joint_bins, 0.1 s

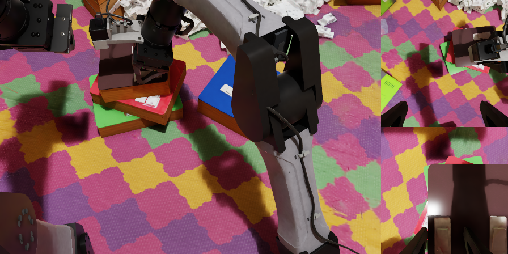R joints 33 124 121 -76 -19 -62, 361 100 162, -3 38 -92, 99 10 1, 48. L joints 11 77 99 -84 7 11, 279 232 312, 46 -3 -89, -3 -100 1, 92. Camera -124 -3 710, 54 1 -84, 1 -100 0

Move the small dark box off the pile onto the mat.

128 128 128 128 128 128 129 128 128 128 128 128 128 255
